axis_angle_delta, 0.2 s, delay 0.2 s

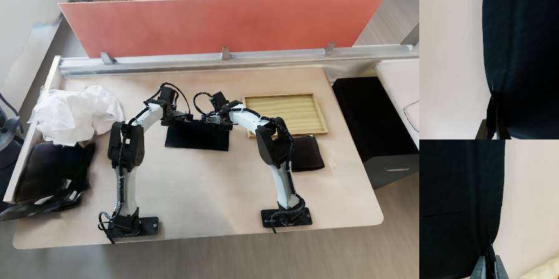R 464 -104 31, 39 -6 -92, 91 -13 39, 8. L 504 160 29, 39 -7 -92, -91 13 -39, 8. Camera -117 10 956, 47 -3 -88, -6 -100 0

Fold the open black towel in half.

right position: 0.4 -0.1 0.5; rotation: 0.46 -0.76 -0.45 0.9; gripper: 0.0
left position: 0.1 0.1 0.6; rotation: 0.11 -0.99 0.04 0.8; gripper: 0.0
